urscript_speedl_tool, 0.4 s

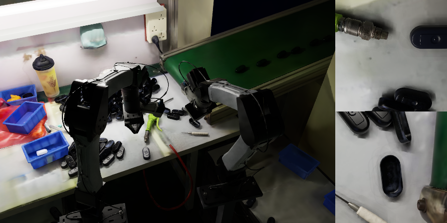R 111 826 925, -6 86 50, 83 -23 50, 17. L -125 821 853, 2 100 3, 17 3 -99, 56. Camera 935, 0 66 75, 100 0 0

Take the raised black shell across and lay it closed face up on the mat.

speedl(in_tool([0.000, -0.003, 0.023, 0.00, 0.00, 0.01]), a=5) # right
rq_move(207) # right
speedl(in_tool([-0.001, 0.001, 0.015, -0.01, -0.01, 0.01]), a=5) # left
rq_move(110) # left
